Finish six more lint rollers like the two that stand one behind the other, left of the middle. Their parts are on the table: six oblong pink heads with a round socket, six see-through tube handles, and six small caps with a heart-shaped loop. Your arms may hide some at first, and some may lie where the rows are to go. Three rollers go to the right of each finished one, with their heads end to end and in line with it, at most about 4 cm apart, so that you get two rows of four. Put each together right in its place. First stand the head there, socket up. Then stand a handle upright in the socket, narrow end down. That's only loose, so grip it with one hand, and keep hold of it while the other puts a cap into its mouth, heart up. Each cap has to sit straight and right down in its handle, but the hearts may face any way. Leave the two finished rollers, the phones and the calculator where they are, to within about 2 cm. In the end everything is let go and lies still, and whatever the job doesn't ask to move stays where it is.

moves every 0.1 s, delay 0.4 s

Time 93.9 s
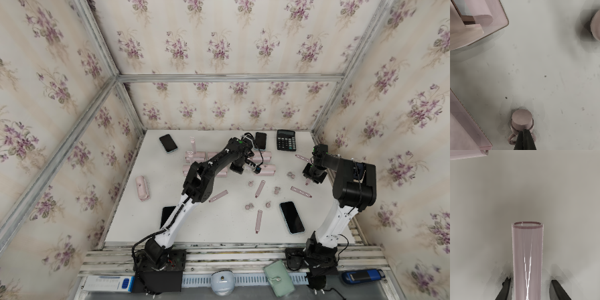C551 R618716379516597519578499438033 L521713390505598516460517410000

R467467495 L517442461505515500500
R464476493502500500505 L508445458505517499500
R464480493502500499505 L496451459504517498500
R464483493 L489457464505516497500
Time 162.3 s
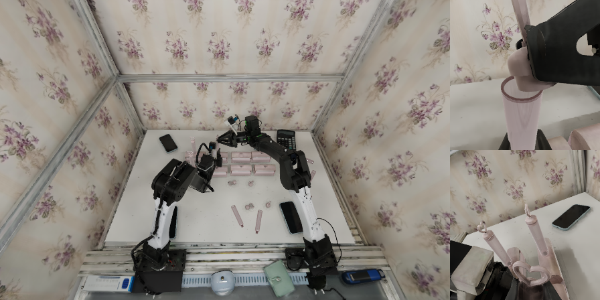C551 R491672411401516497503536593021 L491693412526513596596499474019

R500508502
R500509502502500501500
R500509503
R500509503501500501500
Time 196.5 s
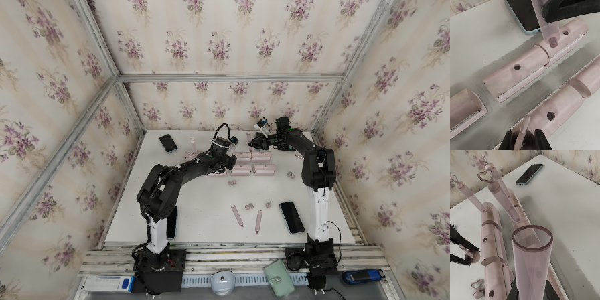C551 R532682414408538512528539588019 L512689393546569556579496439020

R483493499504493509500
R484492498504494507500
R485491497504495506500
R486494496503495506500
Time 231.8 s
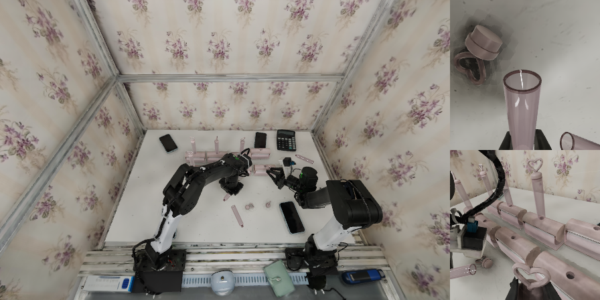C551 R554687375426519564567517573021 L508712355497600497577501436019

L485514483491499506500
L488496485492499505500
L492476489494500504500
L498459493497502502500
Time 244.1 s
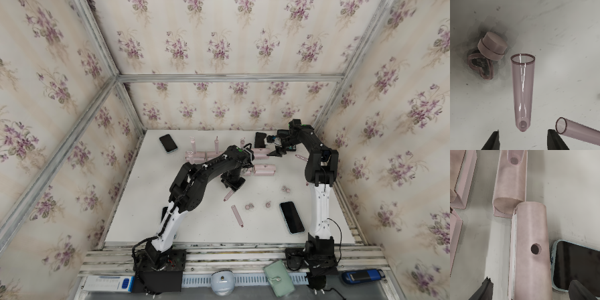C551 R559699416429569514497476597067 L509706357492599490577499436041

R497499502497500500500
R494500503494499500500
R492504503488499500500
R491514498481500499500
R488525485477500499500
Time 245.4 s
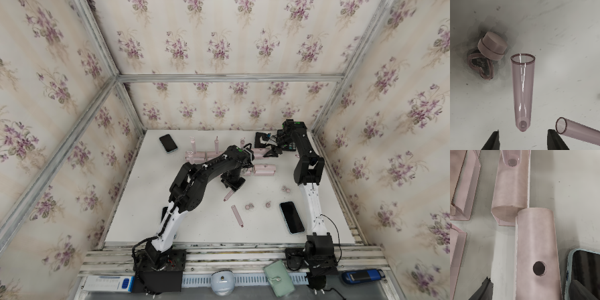C551 R554704417429570501497496600067 L508706357492599490577499436041

R496512499
R496509499
R496509499
R496509497498500499495
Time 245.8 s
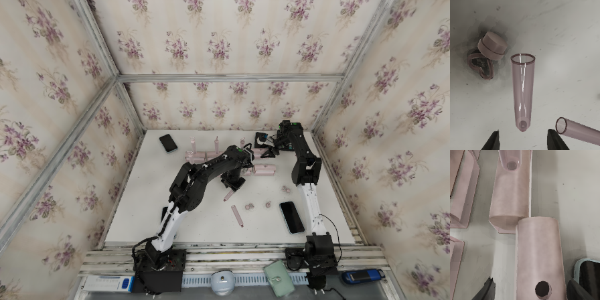C551 R551706417429570499497498600062 L508706357492599490577499436041

R496507497498499499495
R498503497499500499494
hold
R502501499
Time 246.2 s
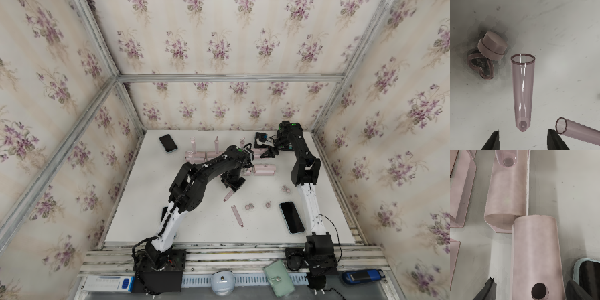C551 R551707417429570500497498600060 L508706357492599490577499436041

R502500500
R502492504503500499500
R501482507506500500500
R501480507506500500495
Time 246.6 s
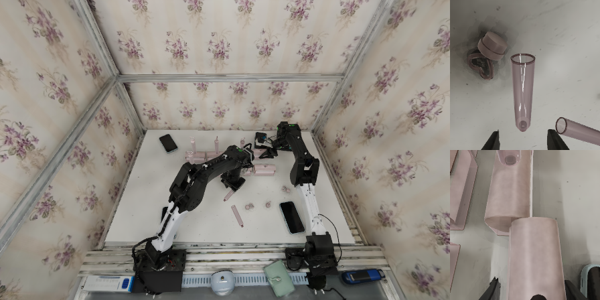C551 R550709416429570497497501600054 L508706357492599490577499436041

R501486503503500500495
R501491502502500500490
R501496501501500500490
R501499499500500500490
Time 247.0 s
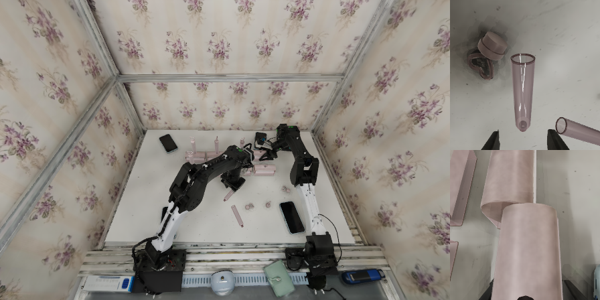C551 R550711416430571496497502600053 L508706357492599490577499436041

R500500498499500500495
R500500498499500500495
R501500499499500500495
R502500499499500500505
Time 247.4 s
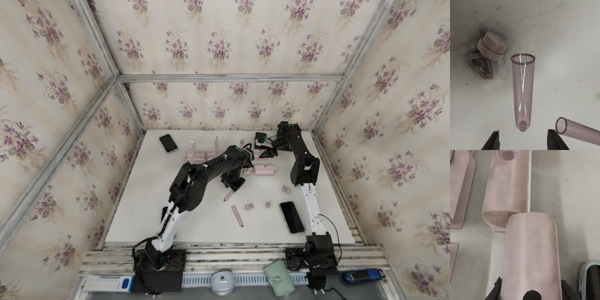C551 R550709417430571499497499600046 L508706357492599490577499436041

R503500500
R503500501
R506488498
R508478493
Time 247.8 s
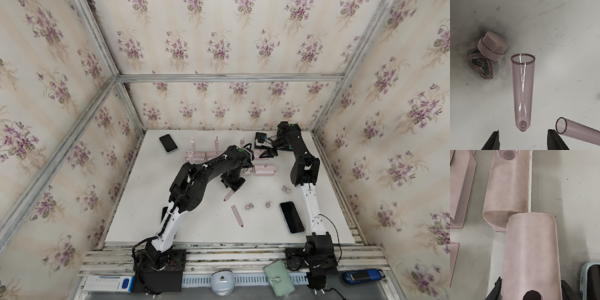C551 R550709417430571498497500600046 L508706357492599490577499436041

R509478493499501500500
R509478497
R508485495503502501500
R507495491502502500500
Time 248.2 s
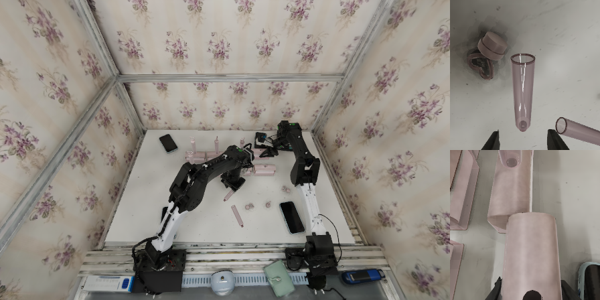C551 R550706416430571498497500600046 L508706357492599490577499436041

R505507493503502500500
R503514508509502501500
R502521516509501501500
R502527513505501501500
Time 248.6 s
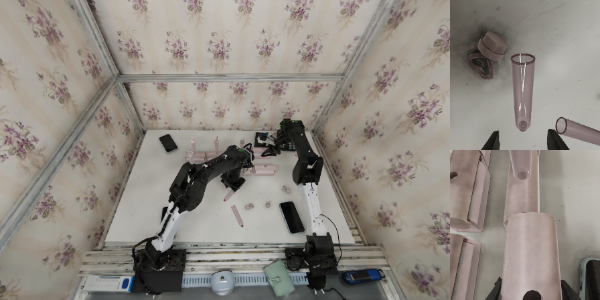C551 R552701412430571495498505600046 L508706357492599490577499436041

R502523510503501501500
R503523507
R503520504
R503518503
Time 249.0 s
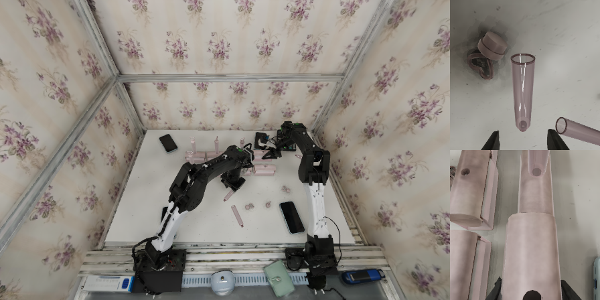C551 R552702410430572498498501600046 L508706357492599490577499436041

R503518502498501500524
R503517502498501500524
R503517502498501501515
R503517502
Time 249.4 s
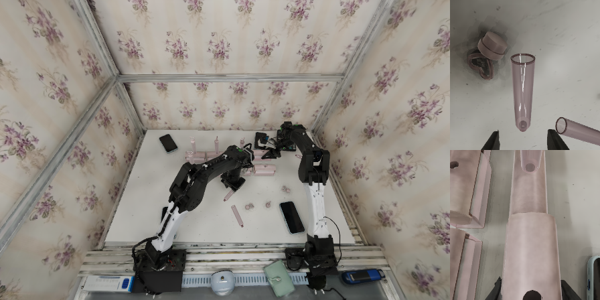C551 R552704411430571500498498600046 L508706357492599490577499436041

R502516501
R501516500
R500515498497500500500
R499511497
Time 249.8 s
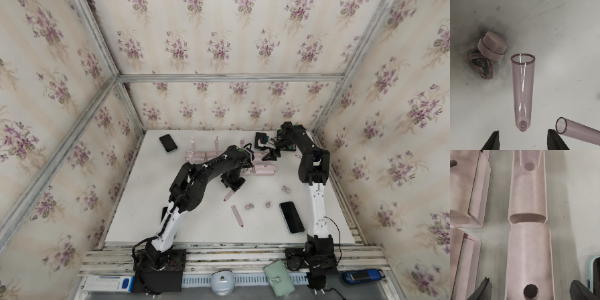C551 R552704412430571501498497600069 L508706357492599490577499436041

R499488500502500501500
R499467504507500501500
R499459505509500501500
R499453506510500501500
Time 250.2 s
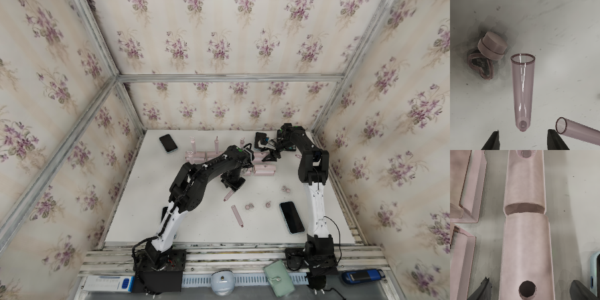C551 R553707412430572500499498600069 L508706357492599490577499436041

R499446506512500501500
R499444506512500501500
R503442500508503497500
R507442494503505494500
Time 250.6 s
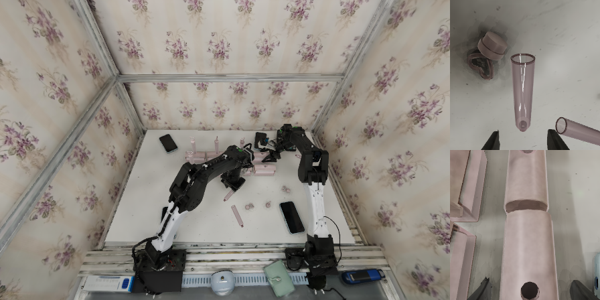C551 R553707412430571500499498600069 L508706357492599490577499436041

R512445481499508489495
R516448470496510485495
R515457471497509486494
R518467468496510485491
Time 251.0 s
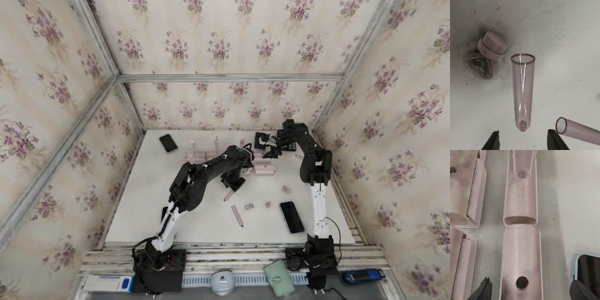C551 R553699413430572505500493600069 L508706357492599490577499436041

R520479465495511483492
R518487469495509485500
R520486470497510483493
R522485469498511482495
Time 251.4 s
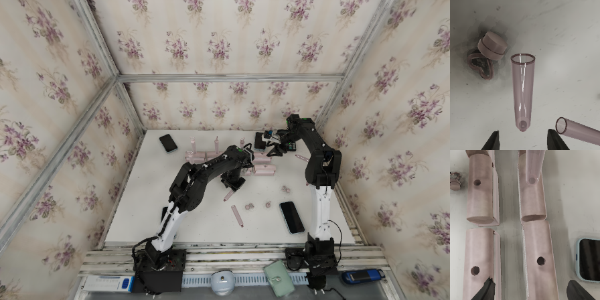C551 R557688406438578507508498600061 L508706357492599490577499436041

R518486473499509484500
R518486474501510483493
R519490472501510482495
R516493474500508484495
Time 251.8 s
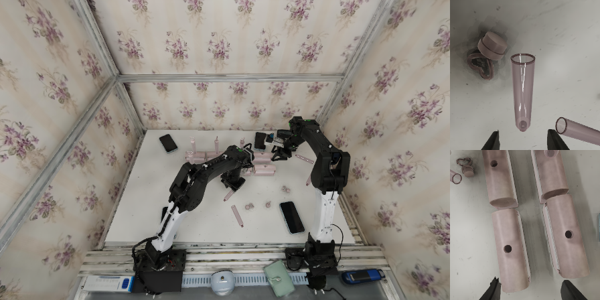C551 R562688396450586503518507598052 L508706357492599490577499436041

R518494475501509484500
R520498475501510483500
R518499474501509484500
R518502476502508483500
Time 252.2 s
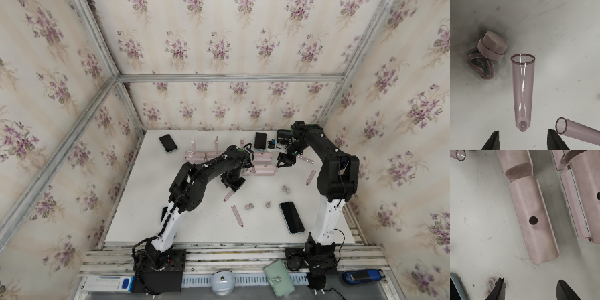C551 R568689385462593501529511595045 L508706357492599490577499436041

R518506479503508483500
R517508479502508484500
R516508484503507485500
R513505490505505487500
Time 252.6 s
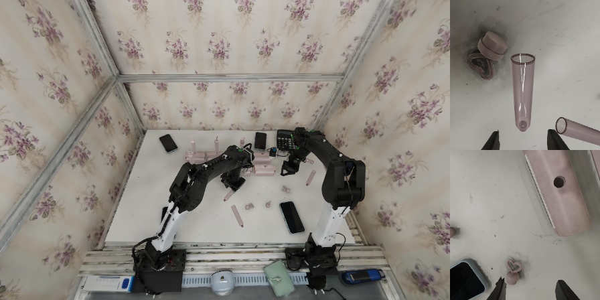C551 R572693376475597498539512591044 L508706357492599490577499436041

R512503493506504489500
R510500496506503490500
R508496500506502492500
R506495501506501493500
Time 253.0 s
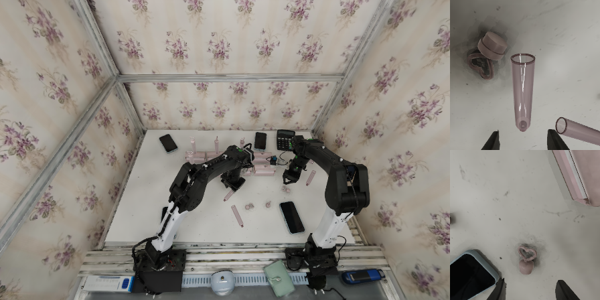C551 R576700367487599495547510588044 L508706357492599490577499436041

R505495500505500494500
R505495498505500494500
R505495498505500494500
R505495498505500494500
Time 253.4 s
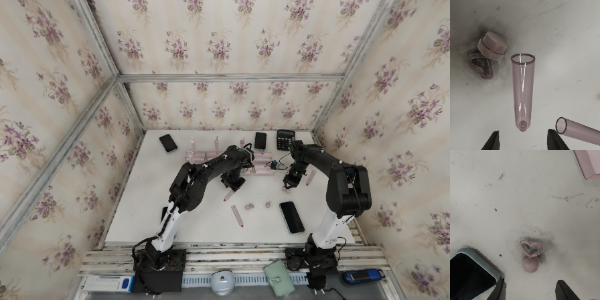C551 R579703364493600495551508585044 L508706357492599490577499436041

R504494500505500494500
R503492502505499495500
R502491503505499496500
R502490503505498496500
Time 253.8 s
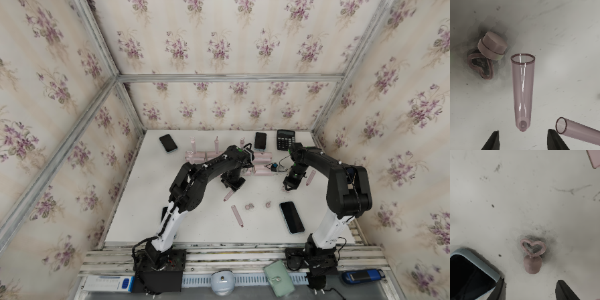C551 R580705363495600495553507585044 L508706357492599490577499436041

R502490502505498496500
R502490502504498496500
R502489502504498497500
R502490502504499497500
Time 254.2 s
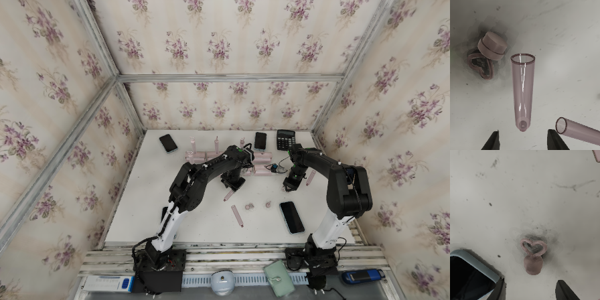C551 R580707362497600496554505584044 L508706357492599490577499436041

R502493501503499498500
R501497500
hold
R500502499
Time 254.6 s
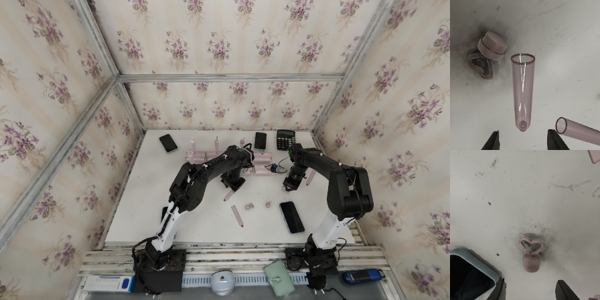C551 R580705363499600498553502585044 L508706357492599490577499436041

R500502499
R499502499
R499502499
hold
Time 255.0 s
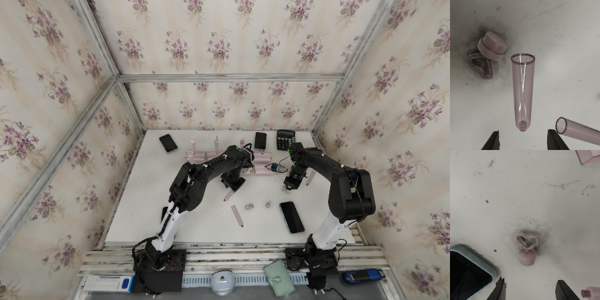C551 R581704363500600501553499585044 L508706357492599490577499436041

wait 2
R499510500 L500509499
R499519500 L500517498
R499527500 L499526498
R499531503 L501528500
R499527505 L503525503
R499521507 L505521504
R499513507501500501495 L505515505502500498495
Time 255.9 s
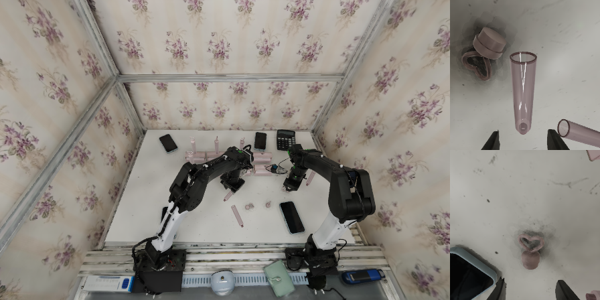C551 R581706362500600500553500585044 L507709356491599489577500436041

R499508506501500501495 L504511504501500499495
R499505503500500501490 L503509503500500500490
R499504502500500501490 L502509501500500500490
R499504501499500501493 L501508501500500500493
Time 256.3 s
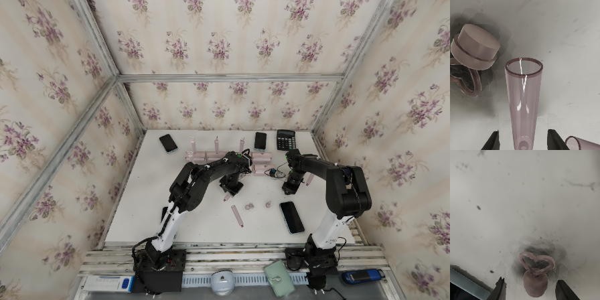C551 R581714362501600499553501585043 L507715355492599489577500436040

R500504501 L501508501
R500504501 L500508500
R499502501 L499508499
L499507499
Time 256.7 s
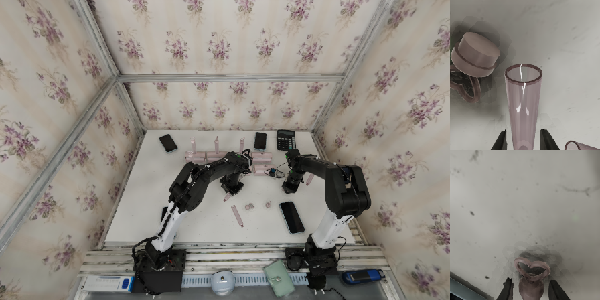C551 R581714363500600500553500585031 L507715356493599490577499436028

R499499502501500501495 L499505499499500501495
R500499502501500500495 L500502500499500501495
R500499502501500500490 L500499500500500500490
R500499501500499500490 L500498500500500500490
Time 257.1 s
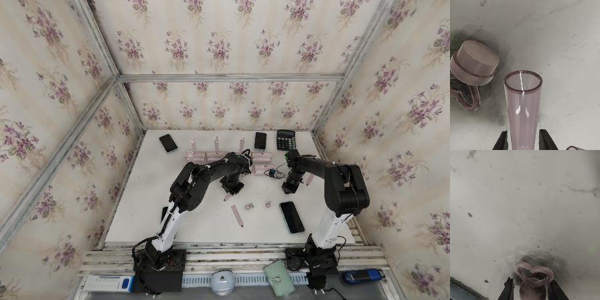C551 R581716362500600499553501585030 L508716356493599491577499436027

R500499501500499500490 L501497500500500500490
R500499501500500500490 L501497500500500500495
R500499501500500500495 L500497501500499500495
R500499501500500500495 L500497501500499500495
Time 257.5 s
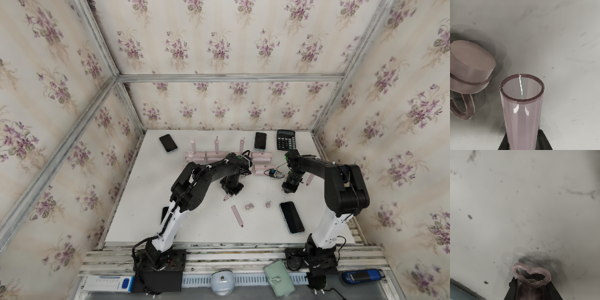C551 R580716363500600499553501585022 L507718356492599490577500436020

R500499500500500500495 L500497501500500500505
R500499500500500500505 L501498500
R501499500 L501498501
R502499500
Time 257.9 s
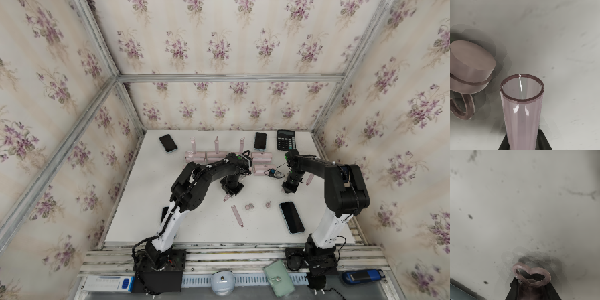C551 R580716363500600499552501585021 L507718356492599490577500436020

R502481500 L501481500
R501462499 L501464499
R501456494505498503500 L502457501505500497500
R503456487511496506500 L502457502508499495500
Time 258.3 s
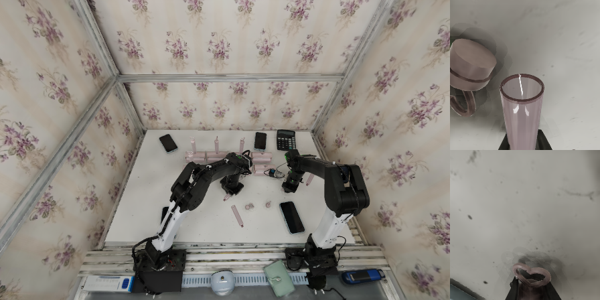C551 R580715363500600499552501585021 L508717356492599490577500436020

R506465471514497511500 L507458509513498492500
R508475460514498514500 L514458517517497490500
R504487468510499512500 L513469516515498492500
R498491479511500513500 L519473523517498491500
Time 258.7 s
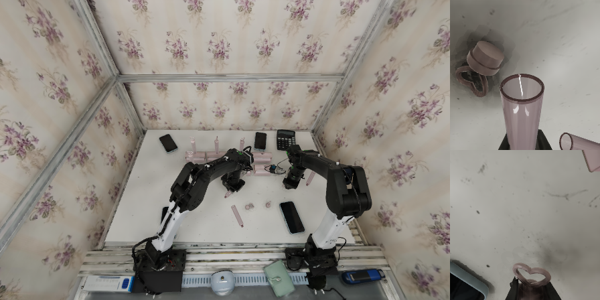C551 R580707364499600503551498586021 L509710357493599491577499436020

R493493486512502514500 L525472531518497490500
R493495485511503514500 L527469534519497489500
R489491495512504515500 L531466540521497487500
R482489506514504516500 L530470541521497488500
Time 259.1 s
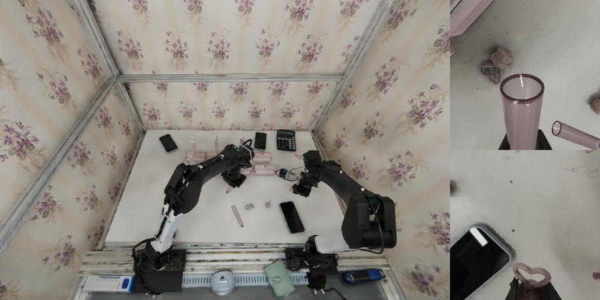C551 R584698353488598515552494585021 L511702360500600501578501437020

R481492510512504516500 L527475538520497489500
R476491516512505517500 L530475540520497489500
R473489523512506519500 L531477542521496488500
R473489524512506518500 L531478540520497489500
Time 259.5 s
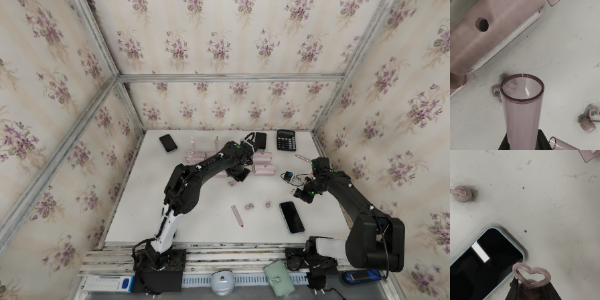C551 R582696348476594524555493583021 L517695368508599514579502439020

R472488525512506519500 L533476539520497488500
R472487525512506520500 L537472538521497488500
R474486524511506519500 L537471537520497487500
R475486523511506519500 L539470537521496487500
